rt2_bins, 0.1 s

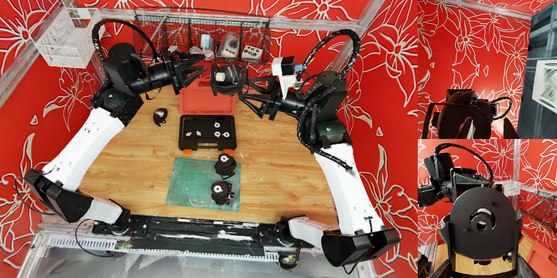R 270 -94 481, 31 95 1, 95 -31 -6, 59. L 317 29 518, 37 -92 11, 11 16 98, 29. Camera -153 -9 897, 54 1 -84, 6 -100 2

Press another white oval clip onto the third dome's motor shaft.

0 121 128 119 117 132 129 130 128 128 128 128 128 128 179
